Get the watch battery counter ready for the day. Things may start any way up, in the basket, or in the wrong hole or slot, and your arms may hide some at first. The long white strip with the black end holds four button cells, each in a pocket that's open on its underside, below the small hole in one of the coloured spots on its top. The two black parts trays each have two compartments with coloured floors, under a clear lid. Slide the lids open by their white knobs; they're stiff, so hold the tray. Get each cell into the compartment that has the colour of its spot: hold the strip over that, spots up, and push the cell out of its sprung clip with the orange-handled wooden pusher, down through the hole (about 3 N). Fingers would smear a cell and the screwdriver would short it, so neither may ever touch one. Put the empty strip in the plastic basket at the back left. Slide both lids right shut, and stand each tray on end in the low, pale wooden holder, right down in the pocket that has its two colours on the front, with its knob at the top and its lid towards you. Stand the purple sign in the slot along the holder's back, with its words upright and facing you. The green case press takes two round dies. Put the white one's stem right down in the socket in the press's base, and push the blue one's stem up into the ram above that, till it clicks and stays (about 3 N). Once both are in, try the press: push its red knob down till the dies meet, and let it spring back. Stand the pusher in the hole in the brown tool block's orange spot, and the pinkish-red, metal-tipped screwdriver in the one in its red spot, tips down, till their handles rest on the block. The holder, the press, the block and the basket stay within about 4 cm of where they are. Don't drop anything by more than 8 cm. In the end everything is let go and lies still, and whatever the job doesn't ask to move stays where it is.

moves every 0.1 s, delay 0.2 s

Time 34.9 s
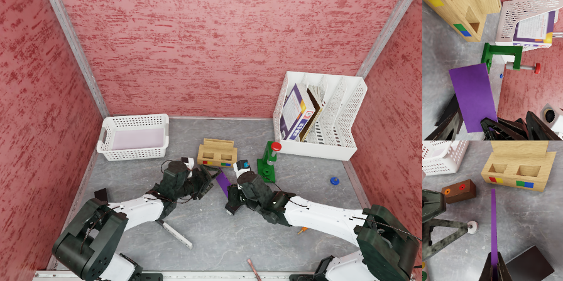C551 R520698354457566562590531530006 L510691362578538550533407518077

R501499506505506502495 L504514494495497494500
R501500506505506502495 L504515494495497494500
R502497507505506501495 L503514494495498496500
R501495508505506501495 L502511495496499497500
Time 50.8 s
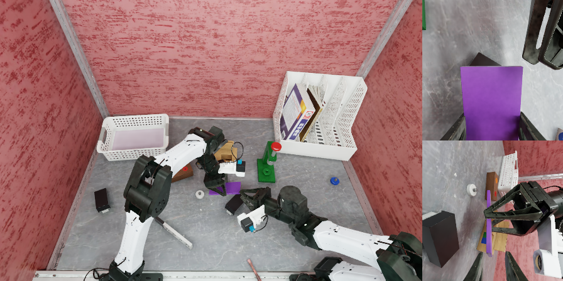C551 R531694346426535558479407529028 L519702355547583470483475405055

R500504499 L502500496
R500503499 L502500497
L502500497
L502500497
R494502505500499499500 L502500497
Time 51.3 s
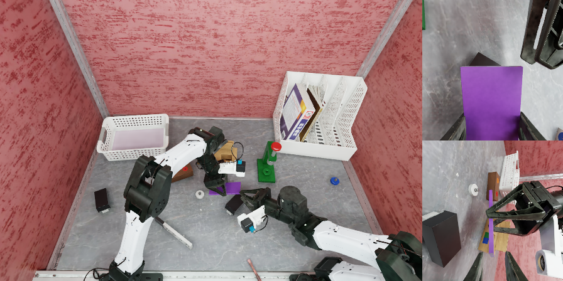C551 R532695346426535557479407530028 L519702355547583470483475405055

R490503510 L502500497
R488501512500498500500 L502500497
R487494513503498502500 L502499498
R487491511504498503500 L502499498
R489493510504499503500 L501499498
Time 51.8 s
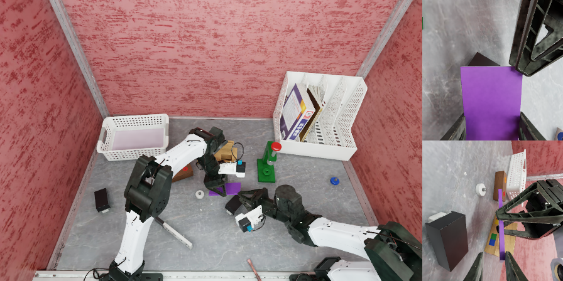C551 R530699348427539556476409533028 L519702354547583469483474405055

R491492508503499502500 L501499498
R490491508503499502500 L501499499
R489491508503499503500 L501499498
R489494508503499502500 L501499498
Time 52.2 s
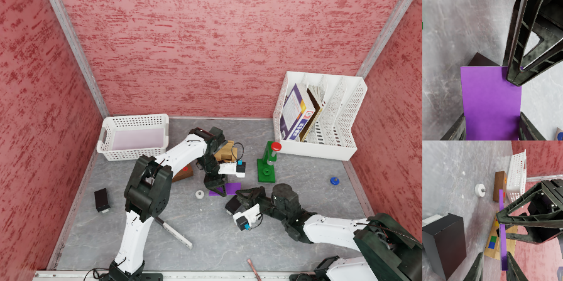C551 R529701350426539555476408532028 L519702354547583469483474405055

R489496507503499502500 L501499498
R490493505503499502500 L501499499
R491491504503500502500 L501499499
R493491504502500502500 L501499499
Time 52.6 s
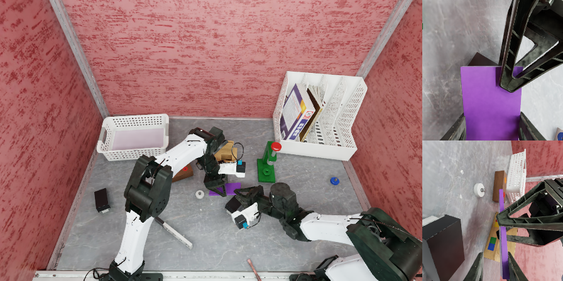C551 R528702351426538555476408532028 L519702354547583469483474405055

R494491504
R495492505
R495492505
R495492505
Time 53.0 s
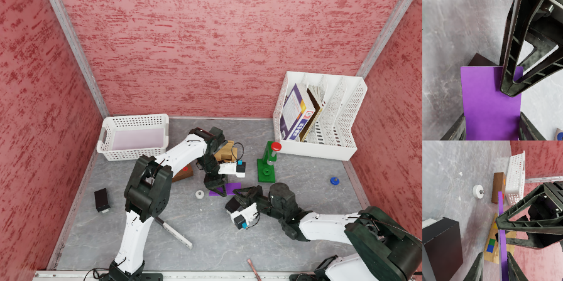C551 R527702351425538555476408531028 L519702354547582469483474405055

R495492505
R495492505
R496493503
R498497501
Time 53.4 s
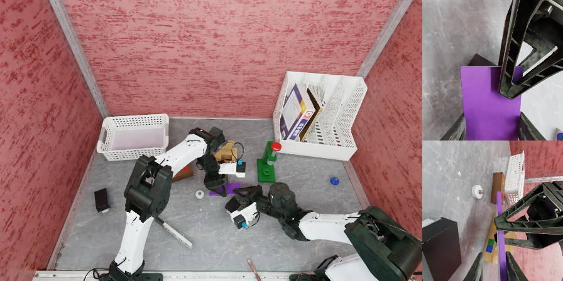C551 R526701351425537555477408530028 L519702354548582469482474405055

hold
hold
hold
R500500501500501500472
R500500501500501500472
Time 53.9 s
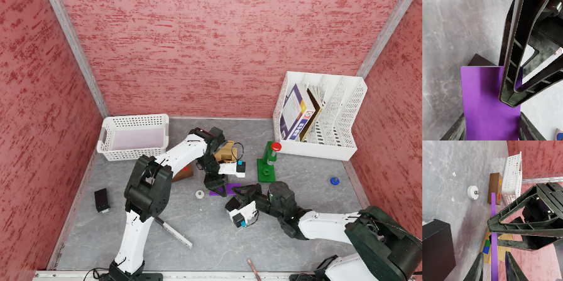C551 R526700352425536555477407529028 L519702354548582469482474405055

R500500500500501500490
hold
hold
hold
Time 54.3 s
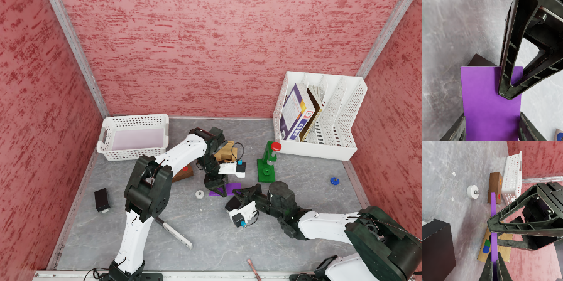C551 R526700352425536556477407529006 L519702354547582469482474405055

hold
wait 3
L500500500500500500518
L501500500500500500518
L501500500500500500516
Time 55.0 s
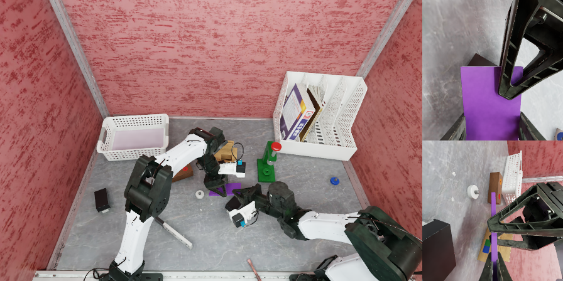C551 R525700352425536556478407530006 L519702354547582469482474405056

hold
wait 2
L491489501
L482476501
L482477501
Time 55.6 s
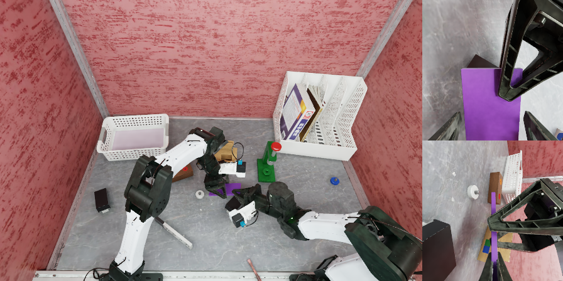C551 R525700352426536556477407530006 L519702354548582468482474405072

R508500499495500502495 L474474506502499498500
R515500498490501503496 L467471509503498496500
R517500496488501503496 L466467511504498495500
R516493502484501504495 L463469515508497495500
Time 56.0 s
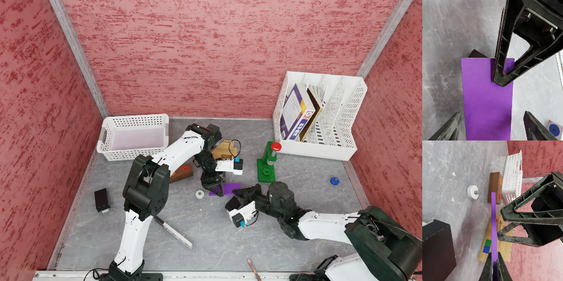C551 R526700352426536556478407531006 L515698354547582467483472406072

R514488509479500504496 L462474516512497497500
R511486512481500503496 L467481512511497498500
R509479515480499504495 L471493509515497504500
R511481512476498505496 L475504508519497509500
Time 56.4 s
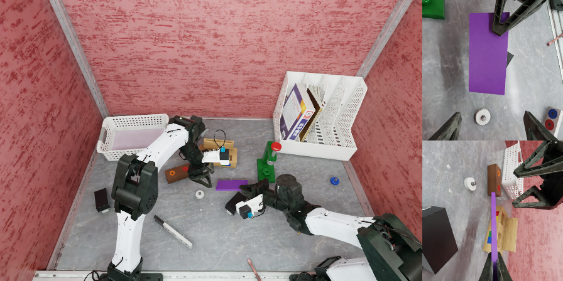C551 R532696356427539555485411543006 L504692360552581473487476404072

R509488508478498504496 L480507508518498510500
R510488509476499504495 L478513508517495512500
R509493509473498504495 L476520506516492514500
R507496506475498503495 L478519503512492513500
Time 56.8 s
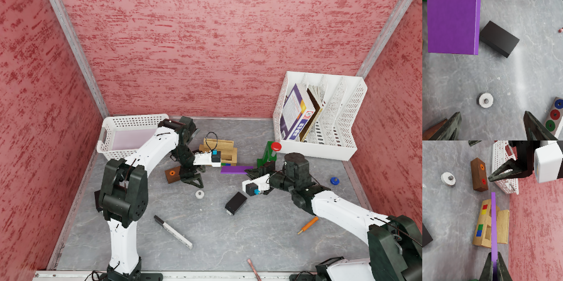C551 R536685365426542553491416554006 L497694361548586483491486401072

R507489509475498504495 L481518508512492514500
R504487508473498506495 L483518515513493516500
R502490505476497505495 L485515512511494514500
R501487507476498506496 L488512508513499515500
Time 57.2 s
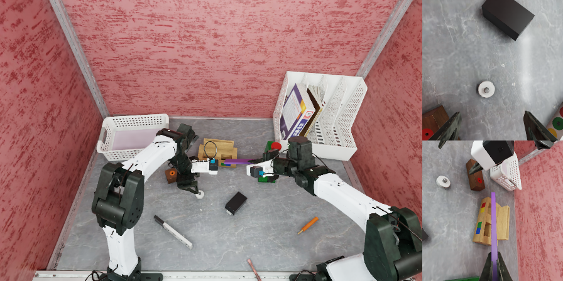C551 R539680372425548546495427568006 L492702359538592491498491400072

R498486507473497507495 L490510505515503516500
R497487507476497507495 L492507504515504514500
R495487511474498508495 L494504502512508515500
R491490511471498508495 L496501503510512515500
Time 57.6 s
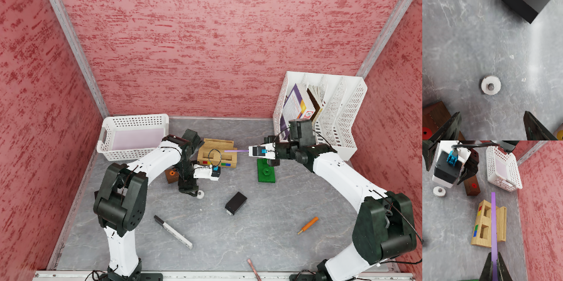C551 R539672380423551538499439579006 L491708359525597497497498400072

R491494508475498507495 L496499504508511513500
R489502511474499508495 L502501507505514514500
R486507512471500509495 L506505511502516517500
R487507511476500508496 L504506509501513514500
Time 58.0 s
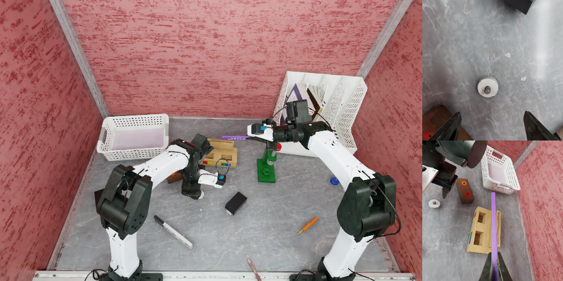C551 R537667388420551530503453588006 L493709358515599501486503401072

R485512512475500508495 L497504504501508511500
R482513511473500508495 L488500500501503508500
R483509511478499508495 L488497502502502506500
R482515512477499508495 L490497504503501504500
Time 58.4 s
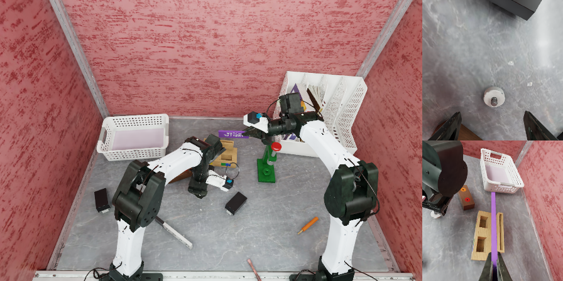C551 R533669396417551523508470595006 L497711359506600499474501404072

R479518511476498509495 L491498505503501503500
R476516516477498510495 L492498505503500503500
R477524515479498510495 L492498504503500503500
R480527509480497509495 L492498504503500503500
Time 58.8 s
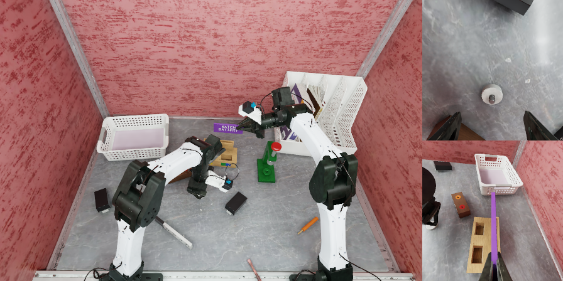C551 R529672406415549518512485598006 L496711359504600499473500404072

R483525506483497509495 L492498504503500503500
R485520505485497508495 L492498504503500503500
R488513499488497507496 L492498504503500503500
R491512494490497506495 L493498504502500503500
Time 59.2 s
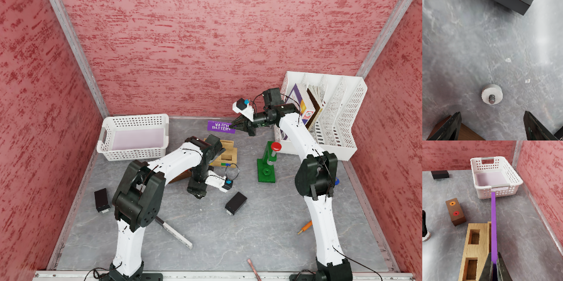C551 R524680414411545513513497599006 L496711359504600499473500404072

R494513489491496504495 L495498503
R495513489493496504495 L496498502
R495506490496496504495 L497498501
R496509490496496504495 L497498501
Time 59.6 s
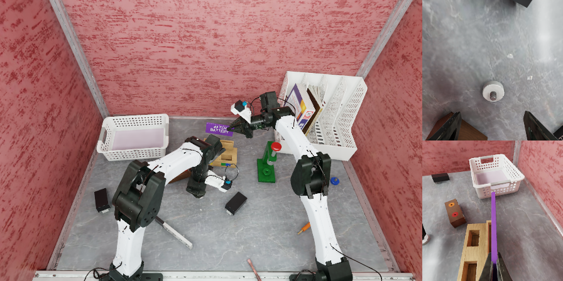C551 R522685415410543511514504599006 L495711360502600501472501404072

R496503490498496504496 L497498501
R495497491499496504495 L498498501
R495492491500497504496 L498498501
R495487491500497504495 L498498501
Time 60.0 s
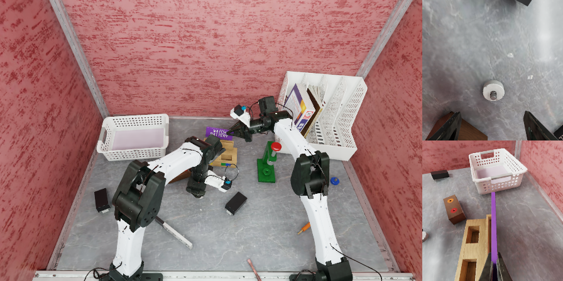C551 R522692415410544509513508599006 L495711360501600501472501404072

R495486490499496504495 L498498501
R495485490499496504495 L498498501
R496485490499496504495 L498498501
R496487490499496503495 L499498501
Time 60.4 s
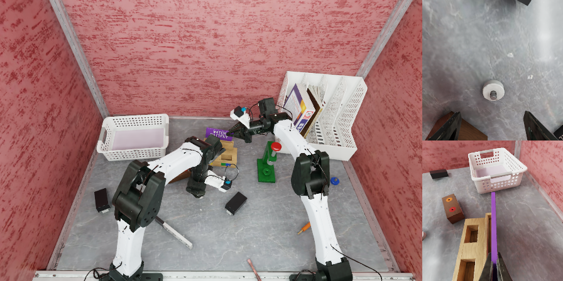C551 R522693415410543509514507599006 L495711360501600501472501404072

R496487490499496503495 L499498501
R496487490499496503495 L500498501
R496487490499496503495 L500498501
R496487490498496503495 L500498501
R496488491499497503495 L500498501
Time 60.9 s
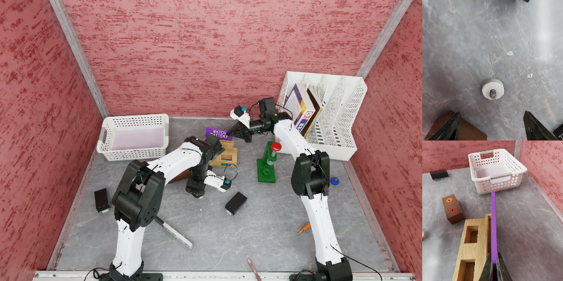C551 R522692415410543509513507599006 L494711360501600501473501404072

R496491492499497503495 L500498501
R497494492499497502495 L501498501
R497493492499497502495 L501498501
R497493492499497503495 L501498501
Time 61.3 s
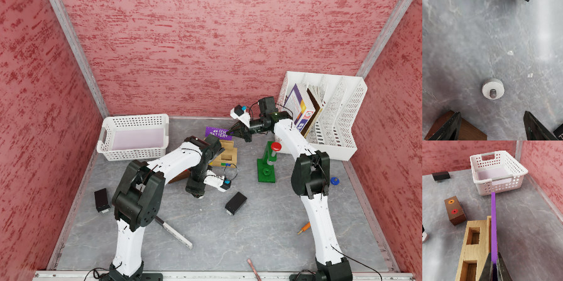C551 R522691415410542509513507599006 L494711360501600501473501404072

R497493492499497503495 L501498501
R497493492499497502495 L501498500
R497493492499498502495
R497493493499498502495
R497493493499498502495
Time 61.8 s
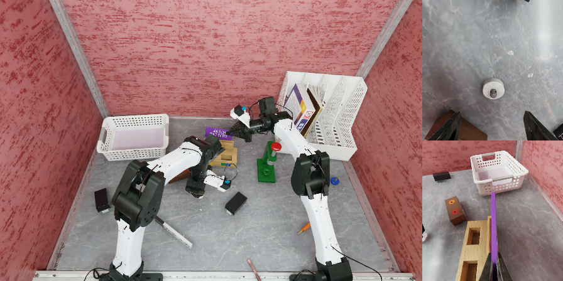C551 R522691415410542508513507599006 L494711360501600501473501404072

R498490493500498502495
R498490493500498502495
R498490493500498502495
R498488493500498502495
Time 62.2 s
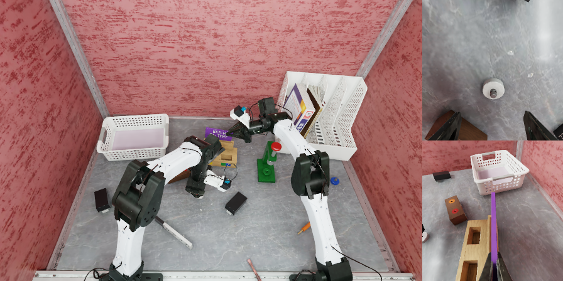C551 R522692415410542508512508599006 L494711360501600501473501404072

R498488494500498502495
R498488494500498502495
R498488494500498502495
R498487494500498502495
R498488494500498502495
R498488494500498502495
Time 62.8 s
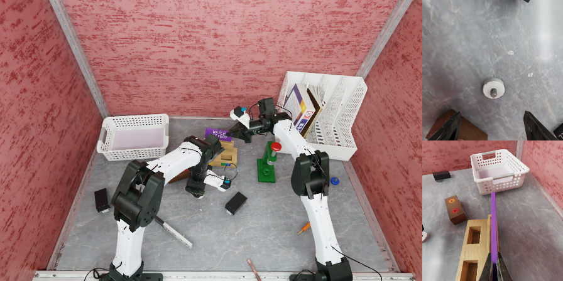C551 R522692414410542508512508599006 L494710360501600501473501404072

R498488494501498502495
R498488494501498502495
R498488494500498502495
R498488494500498502495
R498489494500498502495
R498488494500498502495
R498488494500498502495
R498489495
R498489495
R498489495
R498489495
R498489495
R498489495
R498489495
R498492494
R498494493500498500495
R498498494501499498495
R499501495501499497495
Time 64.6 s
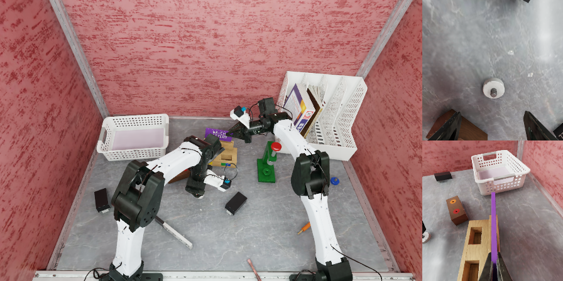C551 R522692414409542507512509599006 L494710360501600501473501404072

R500503498502500497495
R501504500503500496495
R502505502504501496495
R503504503504501496495
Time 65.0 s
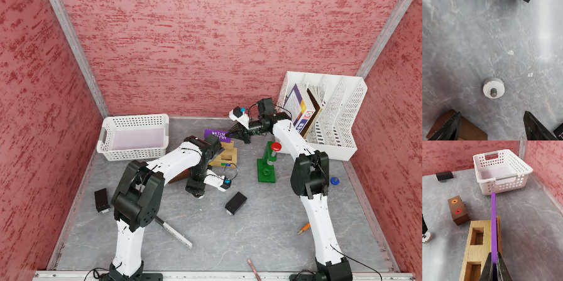C551 R521692413410542506511509599006 L494710360501600501473501404072

R502504504505501497495
R502504505505501498496
R502503505504501498495
R502502503504501498495
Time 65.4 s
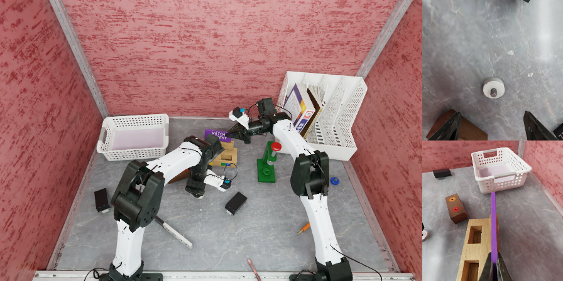C551 R521693414410543508512507599006 L494710360501600501473501404072

R502502503504501498495
R502502503504501498495
R502502503503501498495
R502502503503501498495
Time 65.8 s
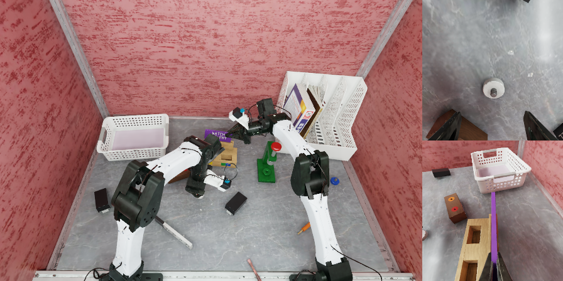C551 R521693414410543508512506599006 L494710360501600501473501404072

R502502503503501498495
R502502503503501498495
R502502503503501498495
R502502503503501498495
R502502503503501498495
R502502503503501498495
R502502503502501498495
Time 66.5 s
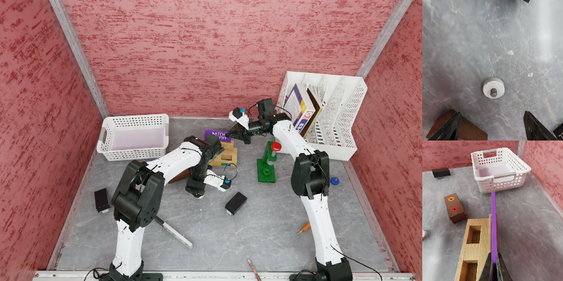C551 R521693414410543508512506599006 L494710360501600501473501404072

R502502503
R502501504
R502501503
R502501503
R503501504
R502501504
R502501503
R502501503
R502501503
R502502503
R502501503
R502501503
R504502502501500499495
R506503500499500500495
R507503499
R507504498
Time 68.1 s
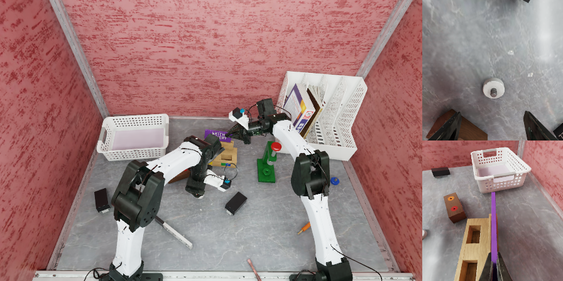C551 R521693414410543508511505599006 L494710360501600501473501404072

R508505498
R509505499498500499495
R507505499499500497495
R504505499500500495495
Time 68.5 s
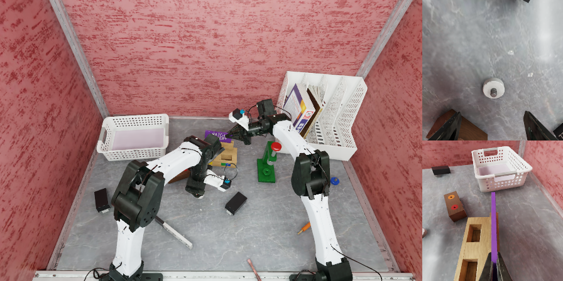C551 R521694413411544508511504599006 L494710360501600501473501404072

R502506499501501494495
R499509499501501493495
R498511500501501493495
R499510500501501493495
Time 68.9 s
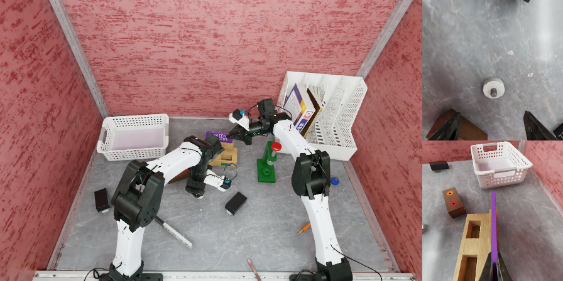C551 R522695413412547509511502599006 L494710360501600501473501404072

R500507500500501495495
R501505500500501497495
R501506500499501497495
R501506500499501497495
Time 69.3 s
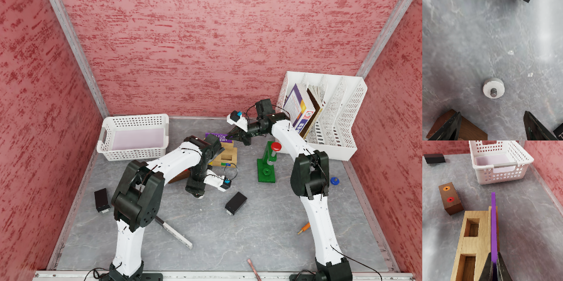C551 R522696413414551510511500599006 L494710360501600501473501404072

R501506500499501497495
R501506500499501497495
R501506500499501497495
R501506500
R501506500
R501506500
R501506500
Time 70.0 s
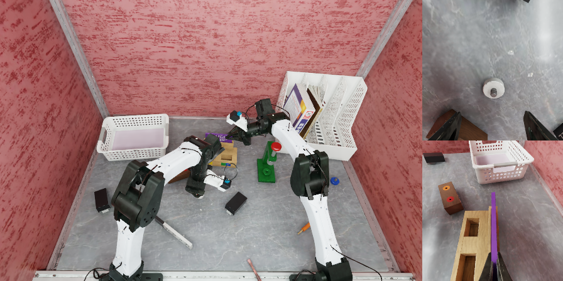C551 R522696413415552510511499599006 L494710360501600501473501404072

R501506500
R501506500
R501506500
R502506500
R501506500
R501506500
R501506500
R501506500
R501506500
R501506500
R501506500
R501506500
R501506500
R501506500
R501506500498500500520
R501506500498500500520
